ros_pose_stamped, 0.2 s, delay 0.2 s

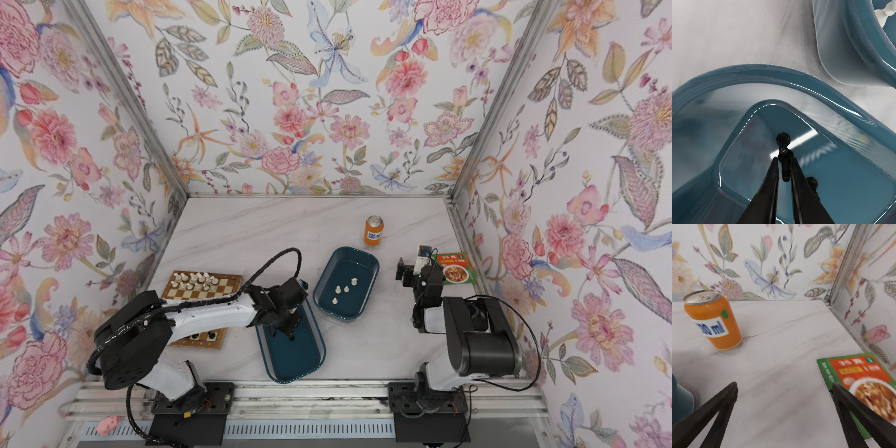R 369 -328 89, 94 -10 -34, -9 -99 3, 95. L 200 73 27, 24 -14 -96, -53 -85 0, 14. Camera -120 -60 882, 63 -1 -77, 0 -100 1
right_pose: {position: {x: 0.3686, y: -0.3283, z: 0.0894}, orientation: {x: 0.818, y: -0.029, z: 0.573, w: 0.041}}
right_gripper: {position: 0.0946}
left_pose: {position: {x: 0.1998, y: 0.0726, z: 0.0273}, orientation: {x: 0.952, y: -0.273, z: 0.135, w: 0.037}}
left_gripper: {position: 0.0137}

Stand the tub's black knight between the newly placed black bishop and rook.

right_pose: {position: {x: 0.3688, y: -0.3283, z: 0.0896}, orientation: {x: 0.818, y: -0.029, z: 0.573, w: 0.041}}
left_pose: {position: {x: 0.1996, y: 0.0716, z: 0.0293}, orientation: {x: 0.951, y: -0.277, z: 0.135, w: 0.037}}
left_gripper: {position: 0.0000}
